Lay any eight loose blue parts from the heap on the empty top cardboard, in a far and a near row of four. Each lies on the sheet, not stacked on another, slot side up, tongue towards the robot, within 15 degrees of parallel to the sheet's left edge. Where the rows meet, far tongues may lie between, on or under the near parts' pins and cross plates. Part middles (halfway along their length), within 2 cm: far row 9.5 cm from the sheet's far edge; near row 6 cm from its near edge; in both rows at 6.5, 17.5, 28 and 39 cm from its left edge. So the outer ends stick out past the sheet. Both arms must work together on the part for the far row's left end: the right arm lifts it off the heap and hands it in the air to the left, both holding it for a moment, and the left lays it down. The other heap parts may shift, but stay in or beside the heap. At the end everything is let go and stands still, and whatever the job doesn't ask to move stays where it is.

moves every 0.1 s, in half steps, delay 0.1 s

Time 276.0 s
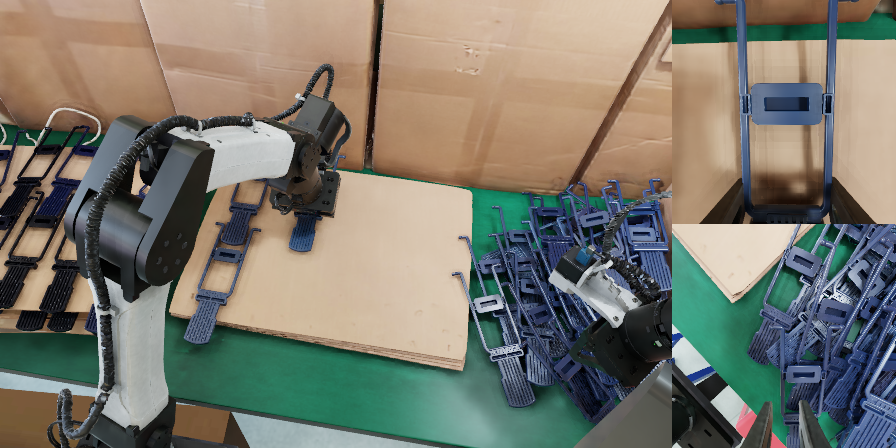C554 R573652313472593523579508561019 L488674390507592539598500480055

L495504491
L497502492
L497502494
R499498504
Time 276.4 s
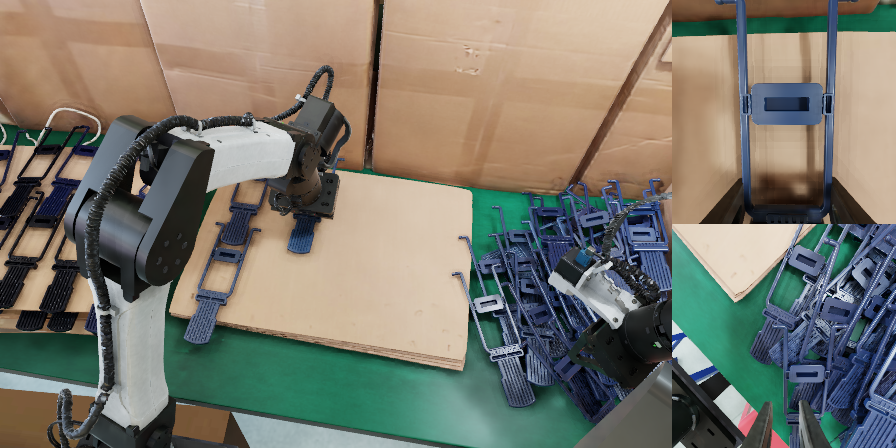C554 R573652313472593523579509561019 L488674389507593537598501480055

hold
hold
hold
L502498500500500500523
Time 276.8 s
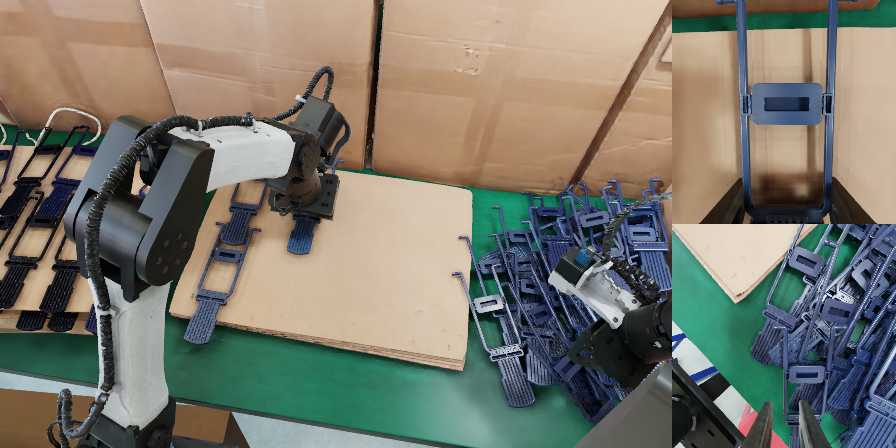C554 R573652313472593523579509561019 L487674389506593537598501480055

L502498500500500500523
L500500502500500500515
L500498502
hold
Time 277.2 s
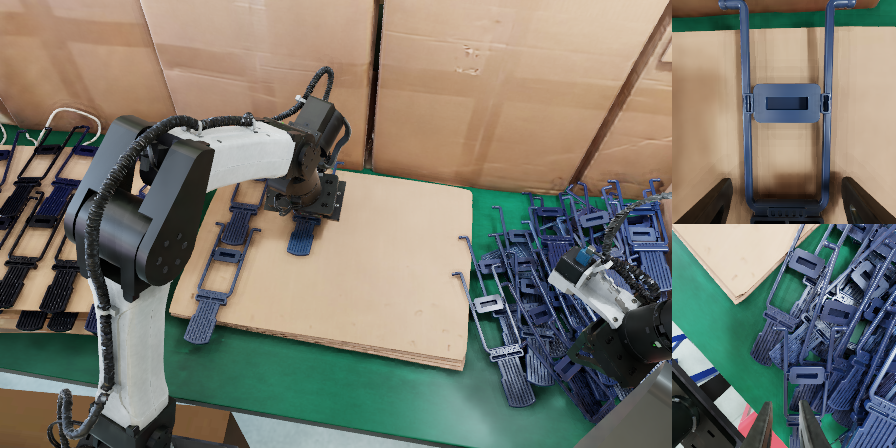C554 R572652313471593523579509561019 L487674389506593536598501480076

hold
L500486500
L499474496
L497444490
L496414486
L469392480506496497500
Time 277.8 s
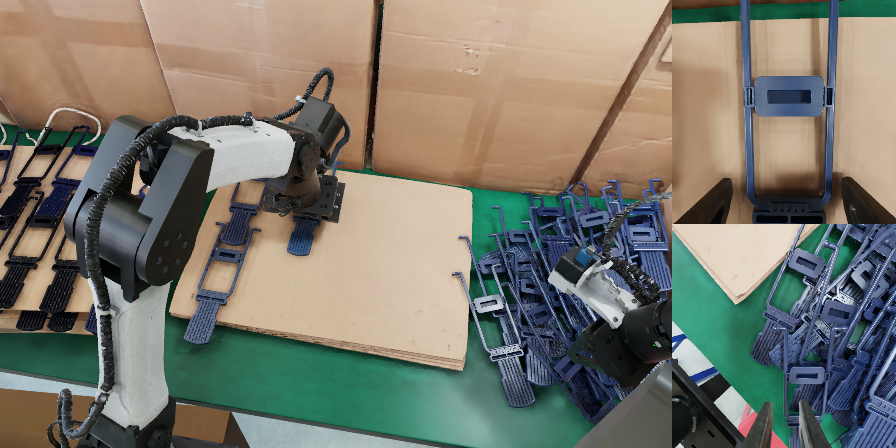C554 R572652313471593523579509561019 L486674387505594534598502480076

L447376479509494495500
L414384473507492495500
L382406465504490497500
L367432453498490498500
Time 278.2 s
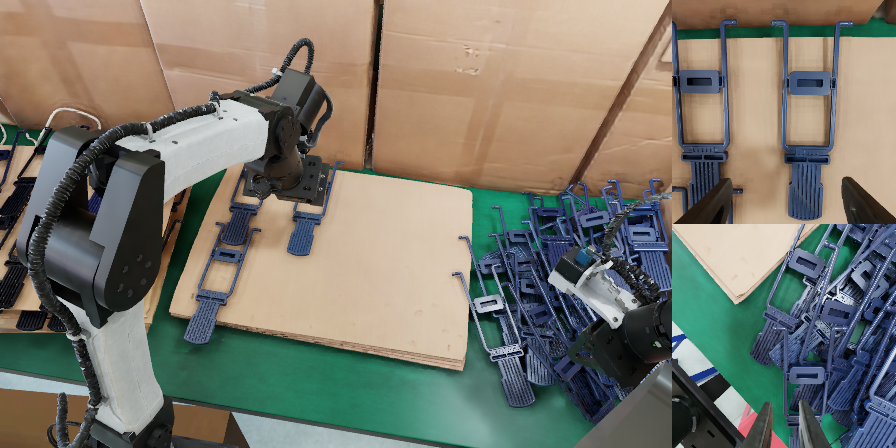C554 R572652313471593523579509561019 L478658385504593537599502484076

L370444444494492499500
L380442445496496497500
L384438445497498494500
L386438442497498494500
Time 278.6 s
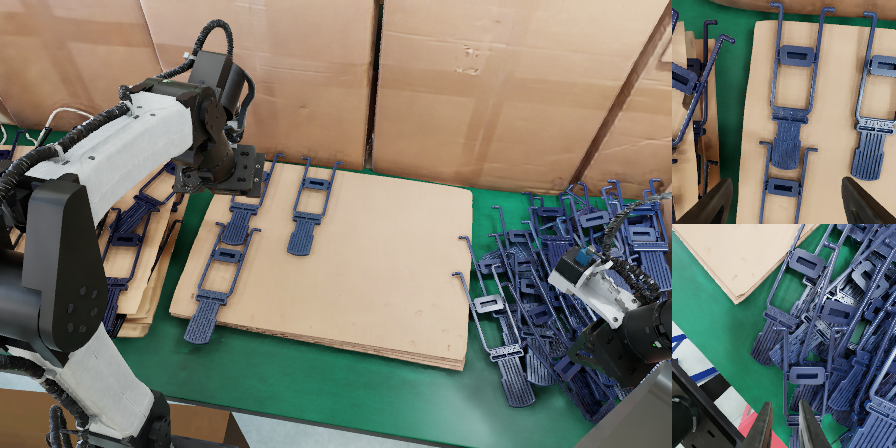C554 R572652313471593523579509561019 L455649379499593536600503493076

L386440442495498495500
L390442444495500495500
L392438448497502494500
R497510506 L395426453503502494500
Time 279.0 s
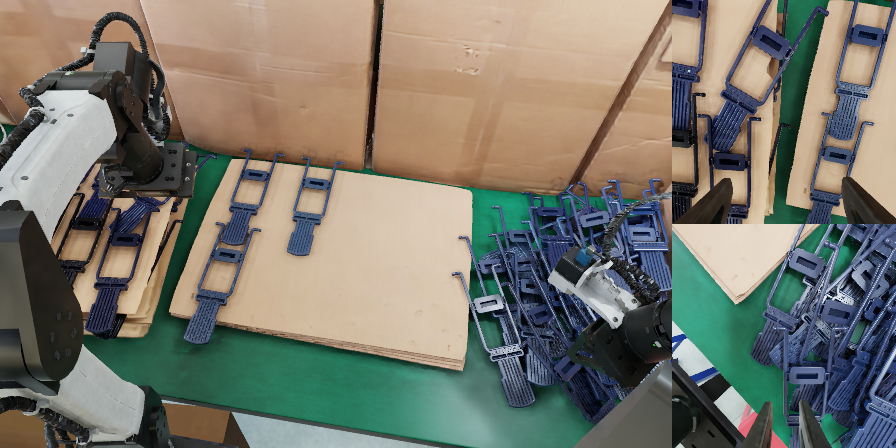C554 R572652313471593523579509561019 L433643372497595531600503501076

R491520511 L396418457507502495500
R481546521 L406422460507504495500
R471574528 L418428462505506495500
R475576525 L439442468503508494500
